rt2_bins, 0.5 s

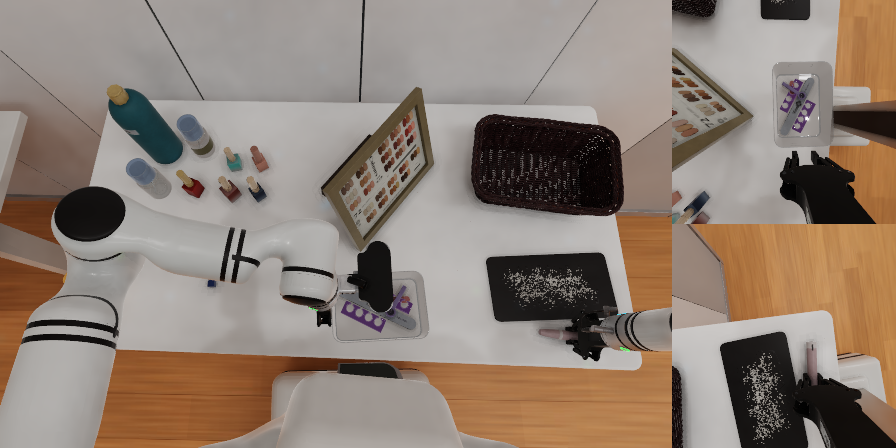R 189 -438 13, 0 0 -100, -99 11 -1, 18. L 231 49 96, 0 0 -100, -100 -5 0, 30. Camera 145 4 850, 31 4 -95, 3 -100 -3

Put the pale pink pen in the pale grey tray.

0 128 128 159 128 128 128 255 141 190 119 129 128 230 133
